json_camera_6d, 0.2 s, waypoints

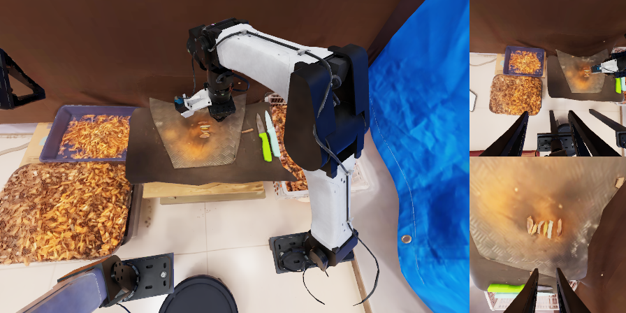R -50 -127 570, -10 36 93, -27 -91 32, 27. L -308 -86 256, -12 -10 99, 99 -8 11, 61. Camera 549, 7 -40 -91
{"right": {"position": [-0.050, -0.127, 0.570], "rotation": [-0.959, 0.215, -0.186, -0.266, -0.909, 0.320], "gripper": 0.027}, "left": {"position": [-0.308, -0.086, 0.256], "rotation": [-0.073, -0.991, -0.111, 0.991, -0.085, 0.107], "gripper": 0.061}}

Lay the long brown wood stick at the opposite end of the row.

{"right": {"position": [0.016, -0.138, 0.552], "rotation": [-0.942, 0.258, -0.216, -0.300, -0.935, 0.190], "gripper": 0.028}, "left": {"position": [-0.308, -0.086, 0.255], "rotation": [-0.073, -0.991, -0.112, 0.991, -0.085, 0.108], "gripper": 0.062}}
